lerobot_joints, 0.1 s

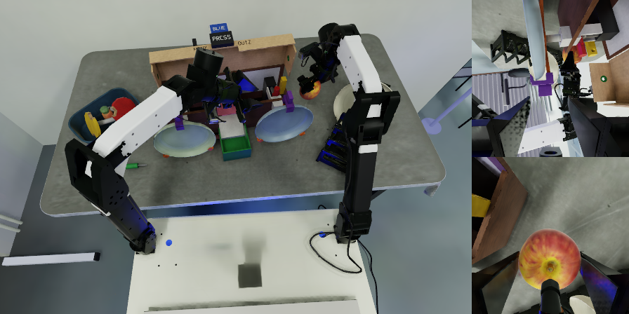R joints 3 130 130 -77 -7 -28, 490 -261 120, 19 13 -97, 52 -85 -1, 69. L joints -36 96 88 -28 31 -149, 333 -48 262, 24 -82 -51, 97 20 14, 48. Camera -150 31 819, 47 -1 -88, -5 -100 -1
{"right_j1.pos": 3.0, "right_j2.pos": 129.7, "right_j3.pos": 129.9, "right_j4.pos": -76.9, "right_j5.pos": -7.4, "right_j6.pos": -28.2, "right_grip.pos": 78, "left_j1.pos": -35.9, "left_j2.pos": 95.8, "left_j3.pos": 87.5, "left_j4.pos": -27.8, "left_j5.pos": 31.4, "left_j6.pos": -149.4, "left_grip.pos": 54}

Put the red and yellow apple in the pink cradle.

{"right_j1.pos": 3.9, "right_j2.pos": 125.3, "right_j3.pos": 132.3, "right_j4.pos": -82.4, "right_j5.pos": -6.4, "right_j6.pos": -26.6, "right_grip.pos": 33, "left_j1.pos": -35.9, "left_j2.pos": 93.2, "left_j3.pos": 88.7, "left_j4.pos": -34.8, "left_j5.pos": 25.7, "left_j6.pos": -145.6, "left_grip.pos": 55}
